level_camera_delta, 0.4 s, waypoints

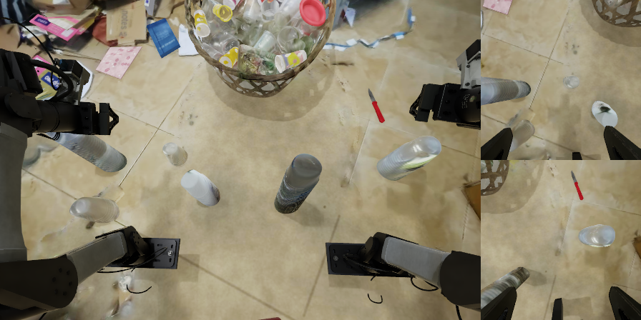R 389 449 284, 8 90 43, 98 1 -21, 92. L -370 480 314, 3 86 52, 100 2 -9, 92. Camera 920, -5 92 38, 100 5 0

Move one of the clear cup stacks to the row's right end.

R585601518489562511500 L507627517531551493500
